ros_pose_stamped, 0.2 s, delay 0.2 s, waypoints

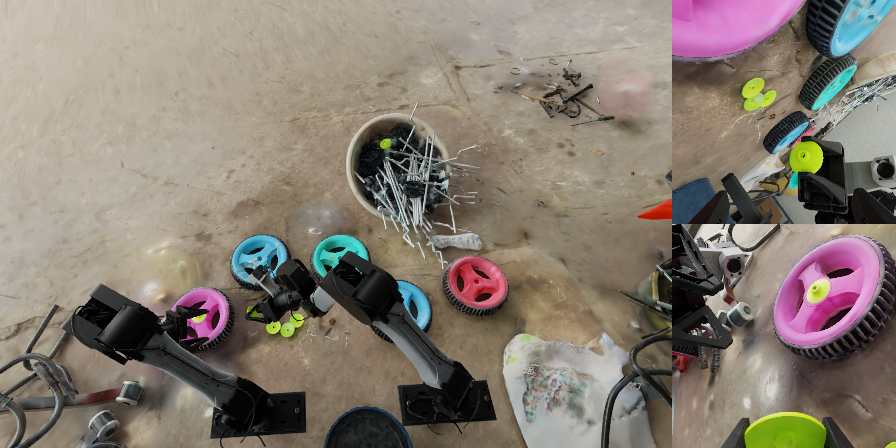R 264 255 159, -9 89 -45, 69 -27 -67, 43. L 230 381 177, 39 -71 -58, 77 -9 63, 73. Camera -130 34 1160, 56 -2 -83, -6 -100 -1
right_pose: {position: {x: 0.2640, y: 0.2554, z: 0.1589}, orientation: {x: -0.780, y: -0.339, z: -0.159, w: 0.501}}
right_gripper: {position: 0.0425}
left_pose: {position: {x: 0.2297, y: 0.3810, z: 0.1771}, orientation: {x: 0.738, y: 0.496, z: -0.044, w: 0.455}}
left_gripper: {position: 0.0734}

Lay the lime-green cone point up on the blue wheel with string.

right_pose: {position: {x: 0.2454, y: 0.2924, z: 0.2017}, orientation: {x: -0.632, y: -0.332, z: -0.108, w: 0.692}}
right_gripper: {position: 0.0376}
left_pose: {position: {x: 0.2258, y: 0.3365, z: 0.2095}, orientation: {x: 0.600, y: 0.516, z: -0.106, w: 0.603}}
left_gripper: {position: 0.0741}
